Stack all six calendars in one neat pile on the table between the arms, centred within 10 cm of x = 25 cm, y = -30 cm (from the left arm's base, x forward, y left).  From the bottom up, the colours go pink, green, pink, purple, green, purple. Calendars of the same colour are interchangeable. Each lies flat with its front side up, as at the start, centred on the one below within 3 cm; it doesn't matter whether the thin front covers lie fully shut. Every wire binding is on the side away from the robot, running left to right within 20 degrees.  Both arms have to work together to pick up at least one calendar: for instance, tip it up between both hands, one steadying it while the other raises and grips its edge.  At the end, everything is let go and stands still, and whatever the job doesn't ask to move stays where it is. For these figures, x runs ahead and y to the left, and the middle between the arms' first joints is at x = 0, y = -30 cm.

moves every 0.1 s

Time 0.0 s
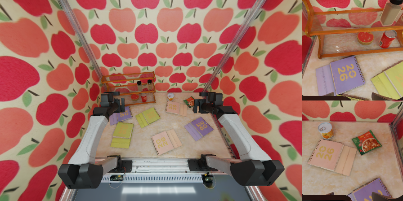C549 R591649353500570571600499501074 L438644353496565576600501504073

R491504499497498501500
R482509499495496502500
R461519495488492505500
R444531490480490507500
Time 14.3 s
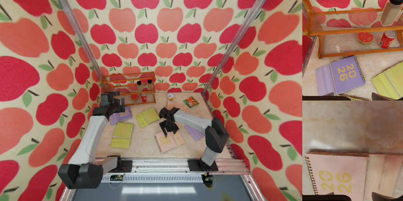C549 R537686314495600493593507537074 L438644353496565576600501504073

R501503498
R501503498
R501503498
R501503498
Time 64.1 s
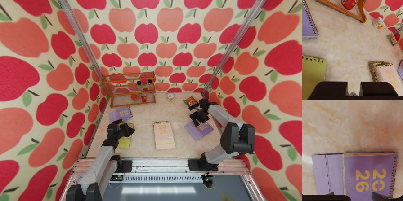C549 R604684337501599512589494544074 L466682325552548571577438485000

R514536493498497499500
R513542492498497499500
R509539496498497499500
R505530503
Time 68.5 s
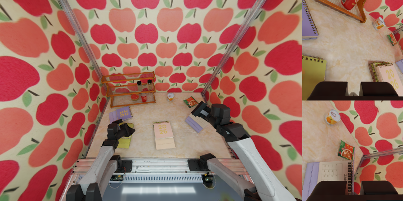C549 R597633338509552585554426540001 L466682325552548571577438485000

R490447474502508495500
R493446478501502496500
R492447478500496497500
R477455475497486499500
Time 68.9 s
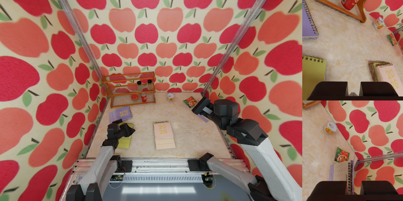C549 R589615333506549587553424539001 L466682325552548571577438485000

R460462473495477499500
R434477466493469500500
R418491459491466500500
R411500446490464499500
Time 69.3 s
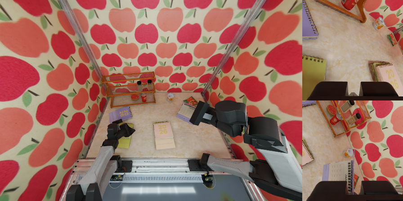C549 R562603320467553578533428562001 L466682325552548571577438485000

R414502439491467499500
R429500437494470499500
R441497439496472500500
R462496452498476500500
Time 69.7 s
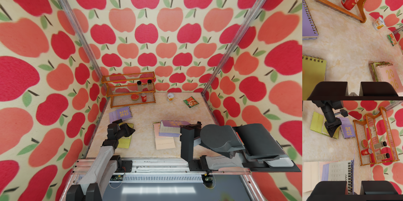C549 R534604297439559553502434575001 L466682325552548571577438485000

R474495463500478500500
R488495479501484501500
R494494489502486501500
R498493496502491502500
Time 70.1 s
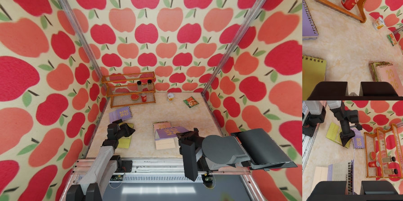C549 R530605289432561541488436576001 L466682325552548571577438485000

R499493499502494502500
R498493500502496503500
R498494501502498502500
R498494502502499502500
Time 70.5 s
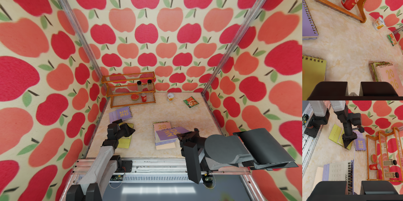C549 R530604288431561538485436576001 L466682325552548571577438485000

R498494503503499503500
R498494503503499503500
R498494503503499503500
R499493503502499503500
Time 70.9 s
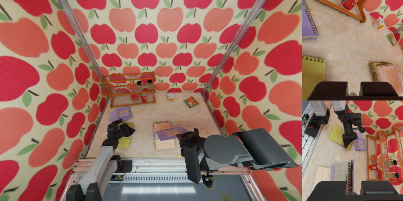C549 R530605288431562538485436576001 L466682325552548571577438485000

R499492503502499503500
R499493503502500503500
R499492503502500503500
R499492504503500503500
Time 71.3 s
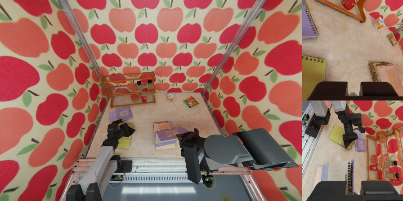C549 R530605288431562538485436576001 L466682325552548571577438485000

R499492504503500503500
R499492504503500503500
R499492504502500503500
R499492504502500503500
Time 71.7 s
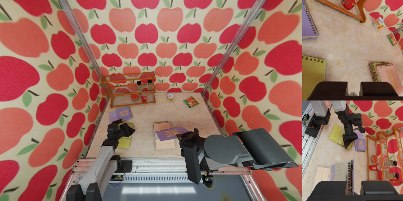C549 R530605288431562538484436575001 L466682325552548571577438485000

R500493503502500503500
R499493503502500503500
R499493503502500503500
R499493503502500503500
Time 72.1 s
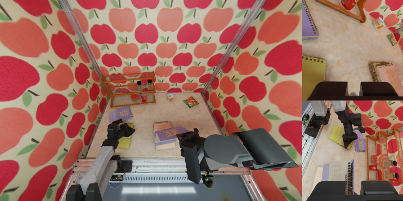C549 R530605288431561538484436575001 L466682325552548571577438485000

R499493503502500503500
R500493503502500503500
R500494503502500503500
R501495502
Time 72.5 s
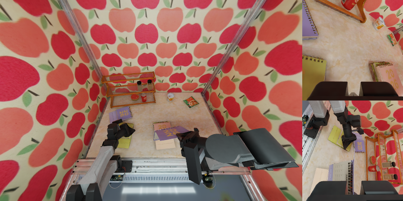C549 R530603288429560538485435575001 L466682325552548571577438485000

R501497502
R500498502
R500499502
R500499502
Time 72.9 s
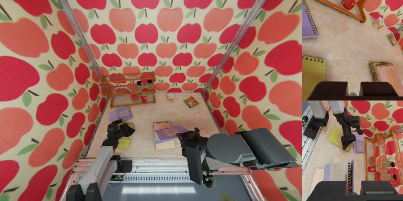C549 R530603288429559538485435575001 L466682325552548571577438485000

R500499502
R500499502
R500499502
R500499502
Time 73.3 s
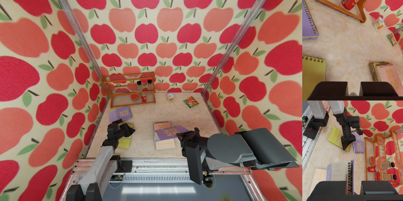C549 R530603288429559538485435574001 L466682325552548571577438485000

R501500502
hold
hold
hold
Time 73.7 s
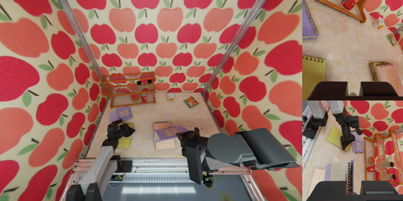C549 R530603288429559538486434574001 L466682325552548571577438485000

hold
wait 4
R504510500
R508521500
R507529503500501500500
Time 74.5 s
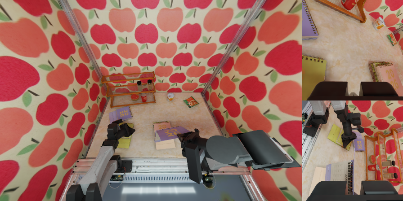C549 R531606289429559539485434574001 L466682325552548571577438485000

R502529507501502501500
R494523519502502503500
R488518529504502504500
R485515540504501504500
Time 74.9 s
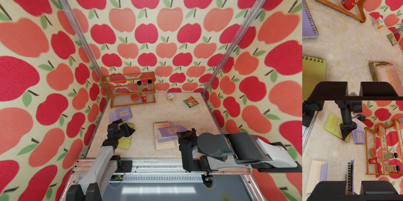C549 R534618297434560546489432573001 L466682325552548571577438485000

R482514544504498505500
R479519547504496505500
R477527547504493504500
R476538542503491503500
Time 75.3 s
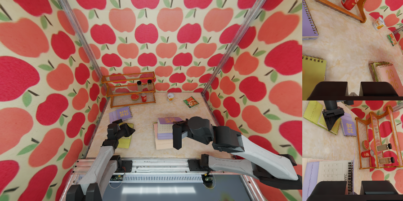C549 R534626316438556555497428569000 L466682325552548571577438485000

R475547538501490503500
R475556525500488503500
R476560517498488503500
R478558506498489503500
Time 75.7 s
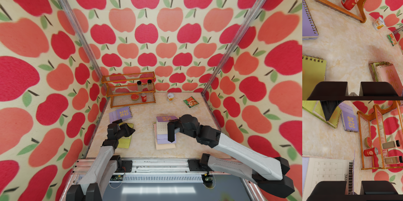C549 R532643327437555555496427568001 L466682325552548571577438485000

R481550500498491503500
R483539498500493504500
R485532498500494504500
R486525498500495504500
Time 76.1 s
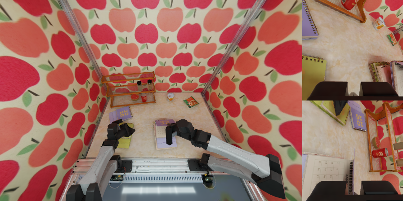C549 R531660327435555553493427568001 L466682325552548571577438485000

R487521497499495504500
R488516497499495503500
R489513497498495503500
R490510497498495502500 L498501501500501504518
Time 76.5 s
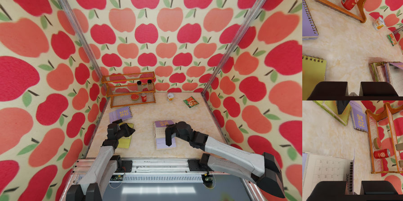C549 R530664328434553552494426567001 L466682325552548571577438485001

R491510496498496502500 L496502501500503507518
R492508496497496501514 L491505501501507515535
R493506496497497501514 L486507502501510523517
R500500491497497501527 L480510501501516532529
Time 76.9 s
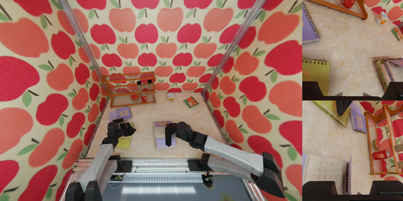C549 R529664328433551553495425566019 L464683326549554568584450479042

R508498485496497500511 L476512498501521538516
R522490474495497499522 L470513493499528544528
R534487466494497497511 L465513489498534548516
R537492464492497495522 L462509486495541550510
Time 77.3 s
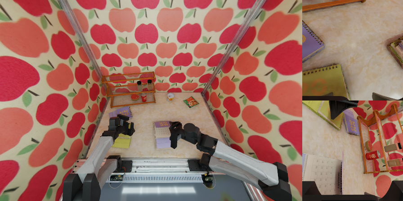C549 R534656325430545555499422563044 L457684327542569559589480460075

R534498466491497493512 L460505483493547551500
R540508490481511495517 L460499482491552549500
R548515513473526498506 L461495481489556547500
R558518526466539503510 L464491482487556542500
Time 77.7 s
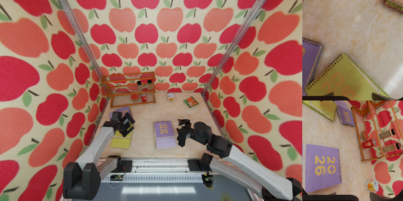C549 R549649325440548563512427567066 L446683325526590537557517419074

R558519524464543508500 L468489483485556538500
R562520516463547514508 L474493485484552531500
R566518511464552519505 L478498487484548526500
R569513505467555524500 L484507489486538519500
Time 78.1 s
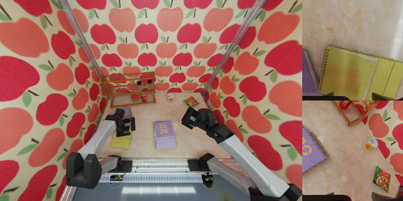C549 R573651337472562573558450564074 L438681322511598515508514401074

R568512500469557527500 L488512492489529514500
R563512492472556529500 L493512496494519509500
R557512487475554530500 L496513498496511505500
R545512482479548529500 L498511497497507503500
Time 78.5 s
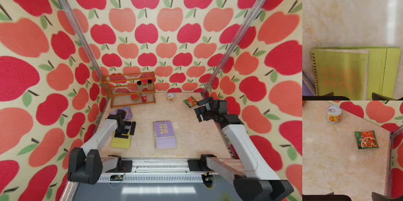C549 R598650341502572569595476521074 L436683321505600507489507401074

R537511481482544528500 L499508499499504502500
R521510481486532524500 L500505500500503502500
R510509484488524520500 L500504500
R496508487491513516500 L500503501
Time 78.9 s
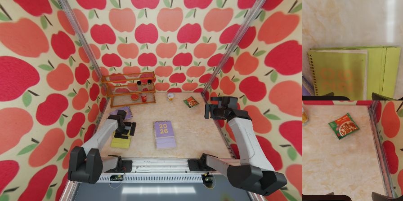C549 R610650338514578561599492487074 L436684321504600507487507401074

R490508490493506513500 L500503500
R487508491494503510500 L500503500
R488507492494501509500 L500503499
R488507493494501508500 L500503499
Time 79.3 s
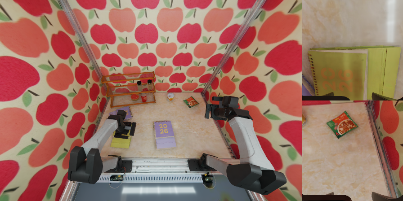C549 R610651338514579559599495484074 L436684321504600507487507401074

R488507493494500508500 L500503500
R488506494495500508500 L500504499
R489506494495500508500 L500503499
R489506494495500508500 L500503499
R489506494495500508500 L500503499
R489506494495500508500 L500503499
R489506494495500507500 L500503499
